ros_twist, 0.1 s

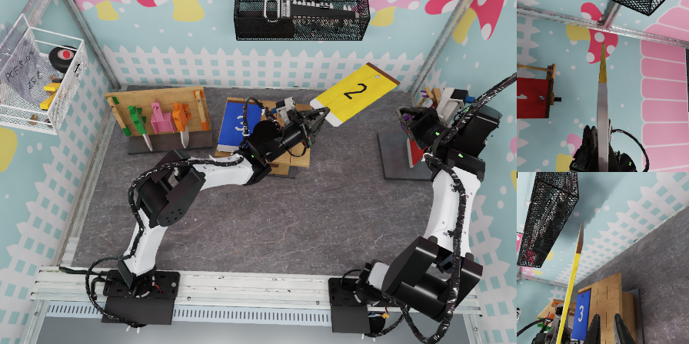R 379 -353 316, 86 41 -29, 1 -59 -81, 12. L 397 -172 286, 54 -80 24, 4 31 95, 4. Camera -139 -19 922, 48 2 -87, 4 -100 0

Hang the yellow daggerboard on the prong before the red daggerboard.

right_twist: {linear: {x: 0.010, y: 0.044, z: 0.041}, angular: {x: 0.30, y: 0.07, z: 0.07}}
right_gripper: {position: 0.011}
left_twist: {linear: {x: 0.000, y: 0.000, z: 0.000}, angular: {x: 0.01, y: 0.01, z: -0.02}}
left_gripper: {position: 0.000}
